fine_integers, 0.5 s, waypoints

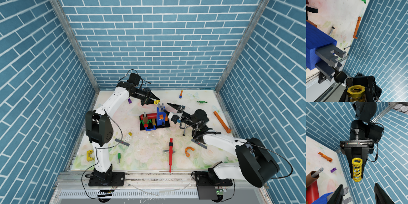R 313 -43 287, 53 84 11, 49 -40 78, 43. L 383 13 271, -3 -89 -45, 42 -42 80, 22. Camera -123 35 861, 64 0 -77, 0 -100 -1
31340,-4343,28684,-11830,-16662,-22711,4308,38279,1312,27066,20092,4230,-3057,2225

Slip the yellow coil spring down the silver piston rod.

31064,-4204,28787,-11632,-16623,-22954,4334,37357,-375,27511,19642,3994,-4003,1555
